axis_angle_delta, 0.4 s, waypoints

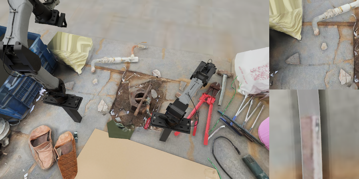R 508 -536 19, 31 -6 -95, -19 -98 0, 41. L 280 355 617, 46 1 -89, -1 -100 -2, 92. Camera -349 -194 1192, 50 11 -86, 22 -98 0

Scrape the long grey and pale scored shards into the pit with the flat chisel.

right position: -0.7 0.3 -0.6; rotation: 0.27 0.91 0.32 1.2; gripper: 4.0
left position: 0.0 0.0 0.0
